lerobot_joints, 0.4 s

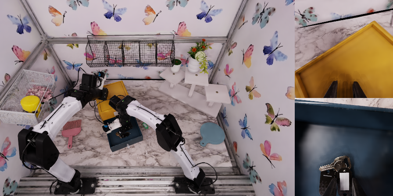R joints 52 132 121 -75 -13 -67, 268 83 103, -13 23 -96, 89 46 -1, 21. L joints -16 95 84 -33 0 0, 451 186 237, 70 -18 -69, -25 -97 -1, 21. Camera -117 -62 893, 62 0 -78, 0 -100 0
{"right_j1.pos": 51.9, "right_j2.pos": 131.9, "right_j3.pos": 121.4, "right_j4.pos": -74.6, "right_j5.pos": -13.3, "right_j6.pos": -67.0, "right_grip.pos": 24, "left_j1.pos": -16.4, "left_j2.pos": 94.6, "left_j3.pos": 83.6, "left_j4.pos": -32.8, "left_j5.pos": -0.4, "left_j6.pos": -0.2, "left_grip.pos": 24}

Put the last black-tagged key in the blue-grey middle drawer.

{"right_j1.pos": 52.2, "right_j2.pos": 132.1, "right_j3.pos": 121.4, "right_j4.pos": -74.4, "right_j5.pos": -13.3, "right_j6.pos": -66.6, "right_grip.pos": 67, "left_j1.pos": -16.2, "left_j2.pos": 95.5, "left_j3.pos": 82.1, "left_j4.pos": -36.2, "left_j5.pos": -0.2, "left_j6.pos": -0.1, "left_grip.pos": 23}
